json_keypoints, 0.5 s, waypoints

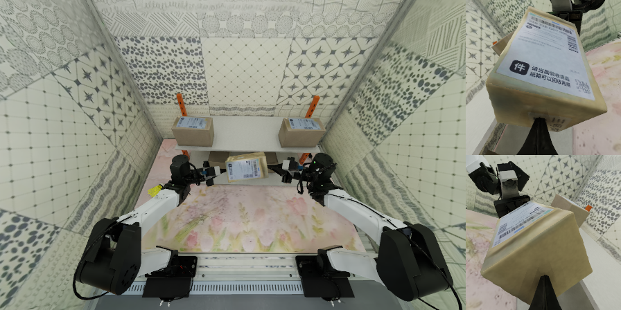R 313 -91 279, 27 96 -3, 87 -23 45, 0. L 316 86 250, 27 -96 -9, -84 -19 -50, 0. Camera -36 57 783, 63 0 -77, 0 -100 0
{"right": {"points": [280.7, -206.9, 283.7, 304.6, -89.2, 275.0, 321.9, -93.8, 283.9]}, "left": {"points": [283.5, 201.3, 260.3, 307.7, 84.4, 244.5, 324.6, 88.2, 254.6]}}

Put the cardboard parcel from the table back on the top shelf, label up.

{"right": {"points": [283.0, -192.4, 315.7, 316.6, -77.0, 307.6, 336.1, -84.6, 307.1]}, "left": {"points": [287.7, 182.6, 319.0, 321.0, 67.3, 309.4, 339.7, 74.2, 312.4]}}
